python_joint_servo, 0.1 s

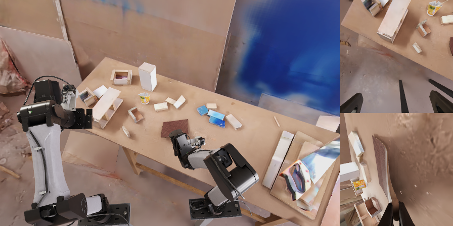R joints 30 85 25 18 19 107, 319 -101 47, 76 7 -65, -65 -5 -76, 9. L joints 11 76 99 -85 6 11, 272 271 324, 48 0 -88, -1 -100 -1, 92. Camera -151 -45 959, 56 -2 -83, -6 -100 -1
right.servo_j([0.523, 1.490, 0.433, 0.320, 0.330, 1.862])
right.gripper.move(0.009)
left.servo_j([0.197, 1.319, 1.735, -1.477, 0.102, 0.186])
left.gripper.move(0.092)

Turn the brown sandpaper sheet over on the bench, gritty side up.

right.servo_j([0.541, 1.511, 0.395, 0.427, 0.378, 1.888])
right.gripper.move(0.000)
